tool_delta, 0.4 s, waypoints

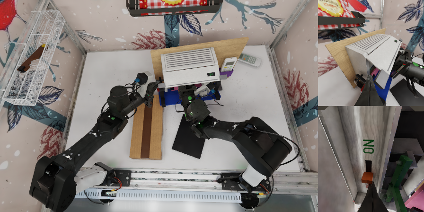R 52 628 407, -17 -15 97, -1 99 15, 0. L -55 607 358, 73 15 66, 67 1 -74, 0. Camera 853, -7 92 39, 100 8 0

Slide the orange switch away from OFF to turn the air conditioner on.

R523491497503502502500 L491511501492498500500
